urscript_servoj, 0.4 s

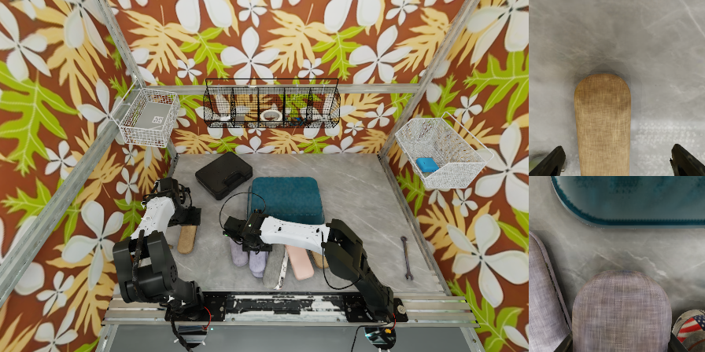R joints 67 128 105 -64 16 67, 213 93 51, 28 -4 -96, -1 -100 4, 60. L joints 16 86 59 -50 4 13, 292 376 82, 23 0 -97, 4 -100 1, 83. Camera -117 63 864, 64 1 -77, 0 -100 -1
servoj([1.1731, 2.2260, 1.8411, -1.1125, 0.2854, 1.1735]) # right
rq_move(91) # right
servoj([0.2813, 1.5043, 1.0242, -0.8696, 0.0624, 0.2299]) # left
rq_move(28) # left

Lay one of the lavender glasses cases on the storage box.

servoj([1.1073, 2.1496, 1.9623, -1.2587, 0.2822, 1.1042]) # right
rq_move(133) # right
servoj([0.0151, 1.3010, 0.8481, -0.8219, 0.0042, -0.1511]) # left
rq_move(16) # left
